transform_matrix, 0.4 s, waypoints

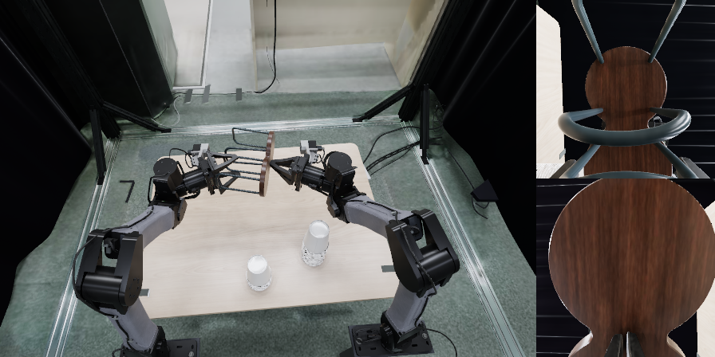R 430 -32 262, 46 89 1, 1 0 -100, 5. L 434 82 259, 35 -93 -1, 2 0 100, 72. Camera -86 9 954, 56 -2 -83, -7 -100 -2
right matrix: 0.888 0.009 0.460 0.430 -0.460 0.002 0.888 -0.032 0.007 -1.000 0.006 0.262; gripper: 0.005
left matrix: 0.935 0.017 0.355 0.434 0.355 0.001 -0.935 0.082 -0.016 1.000 -0.005 0.259; gripper: 0.072

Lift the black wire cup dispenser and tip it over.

right matrix: 0.902 0.012 0.432 0.420 -0.432 0.002 0.902 -0.037 0.010 -1.000 0.007 0.264; gripper: 0.040
left matrix: 0.944 0.018 0.330 0.429 0.330 0.000 -0.944 0.075 -0.017 1.000 -0.006 0.257; gripper: 0.031
